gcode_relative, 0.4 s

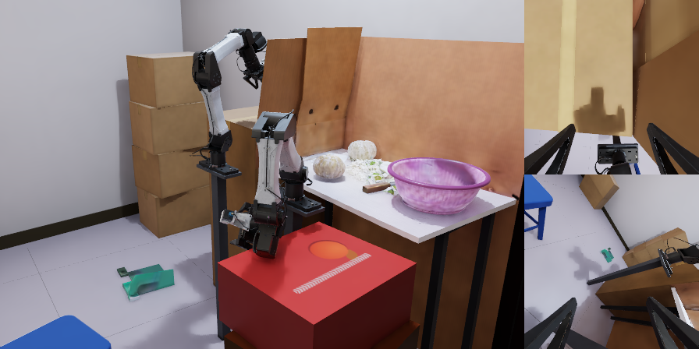R -218 -204 -36, -12 91 -39, 56 39 73, 95. L 270 273 314, 47 -2 -88, 1 -100 2, 95. Camera -991 -1301 598, 59 74 -32, 78 -62 0

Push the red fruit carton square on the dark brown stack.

T1 G91 G1 X-12.8 Y-21.8 Z3.9 A-2.0 B1.8 C0.0 S94.6
